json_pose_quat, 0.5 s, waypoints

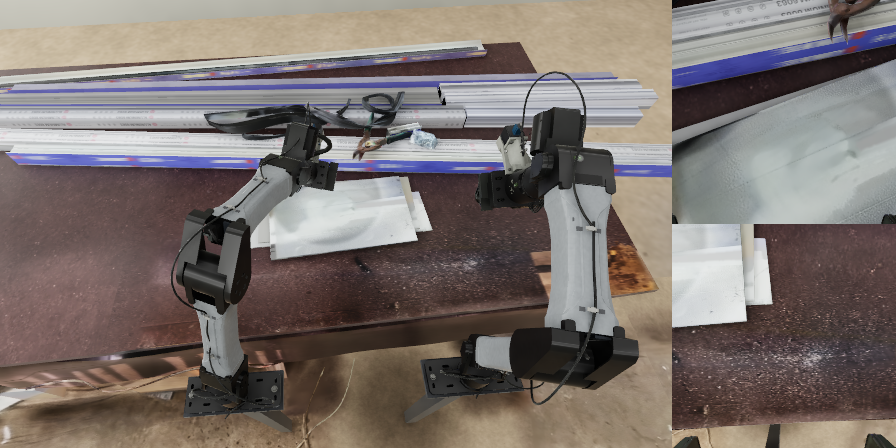R 281 -306 369, 48 0 -88, 0 -100 0, 76. L 490 60 228, 63 -20 -75, -32 -95 -1, 91. Camera -142 37 970, 53 -3 -84, -7 -100 -1
{"right": {"position": [0.281, -0.306, 0.369], "rotation": [0.001, 0.969, -0.002, 0.248], "gripper": 0.076}, "left": {"position": [0.490, 0.060, 0.228], "rotation": [0.052, 0.923, -0.154, 0.349], "gripper": 0.091}}

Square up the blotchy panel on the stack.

{"left": {"position": [0.432, 0.061, 0.132], "rotation": [0.073, 0.840, -0.451, 0.293], "gripper": 0.092}}
